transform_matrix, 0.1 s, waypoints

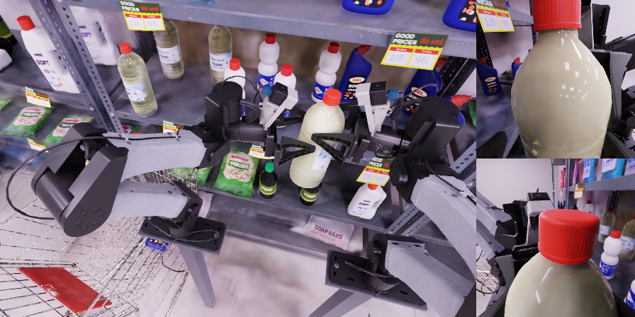R 185 -38 267, 12 99 -1, 99 -12 -2, 79. L 185 -15 237, 18 -98 -2, -98 -18 2, 91. Camera -249 22 672, 60 16 -79, 26 -97 0
right matrix: 0.022 0.992 0.120 0.185 0.005 -0.121 0.993 -0.038 1.000 -0.021 -0.007 0.267; gripper: 0.079
left matrix: 0.021 -0.983 0.184 0.185 -0.011 -0.185 -0.983 -0.015 1.000 0.019 -0.015 0.237; gripper: 0.091

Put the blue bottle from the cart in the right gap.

right matrix: -0.057 0.993 0.105 0.181 -0.008 -0.106 0.994 -0.037 0.998 0.056 0.014 0.287; gripper: 0.038
left matrix: 0.102 -0.982 0.157 0.175 -0.068 -0.164 -0.984 0.026 0.992 0.090 -0.083 0.190; gripper: 0.092
